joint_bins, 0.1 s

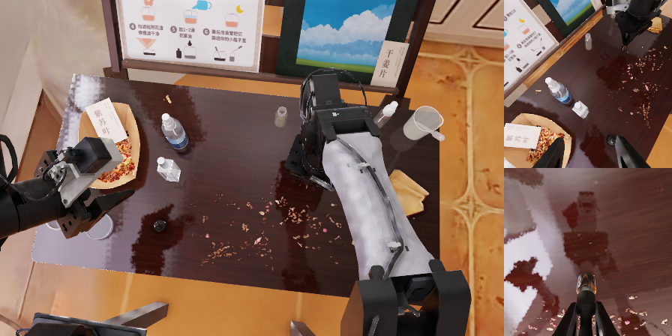R joints 14 113 86 -61 2 28, 364 -143 51, 2 -2 -100, -25 -97 1, 18. L joints 5 63 60 -53 37 45, 273 157 218, 49 -55 -67, -77 -64 -4, 50. Camera 179 -53 760, 24 3 -97, 14 -99 0

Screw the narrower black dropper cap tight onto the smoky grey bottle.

128 127 128 129 127 129 38 128 128 128 128 128 128 140
